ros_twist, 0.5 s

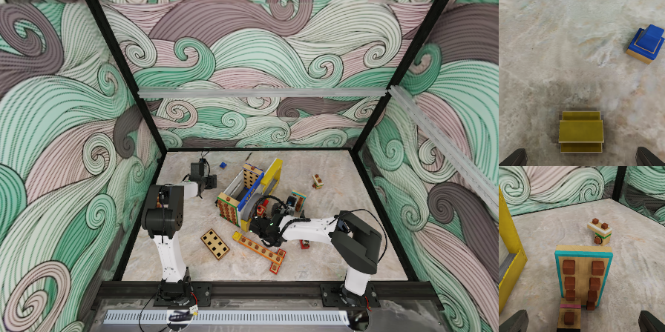R 293 -118 123, 82 -49 -29, -50 -87 5, 85. L 505 289 37, 70 1 -71, 0 -100 -1, 83. Camera -116 52 876, 65 1 -76, 0 -100 -1

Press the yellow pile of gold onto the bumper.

right_twist: {linear: {x: 0.000, y: 0.000, z: 0.000}, angular: {x: 0.00, y: 0.00, z: 0.00}}
right_gripper: {position: 0.085}
left_twist: {linear: {x: 0.017, y: 0.002, z: -0.017}, angular: {x: 0.00, y: 0.00, z: 0.00}}
left_gripper: {position: 0.083}
